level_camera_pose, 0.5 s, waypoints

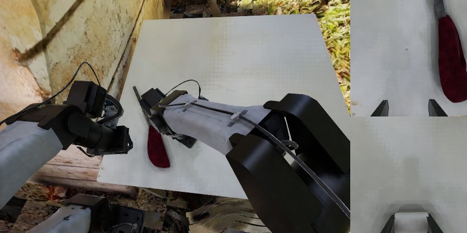R -3 535 231, 21 94 26, 78 0 -63, 33. L -198 473 173, 14 98 16, 99 -14 -1, 46. Camera 550, -8 87 49, 100 9 0
R499634308521594526578500437033 L450618293514598516599486499046

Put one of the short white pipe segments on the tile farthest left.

R500619308522594526579499439000
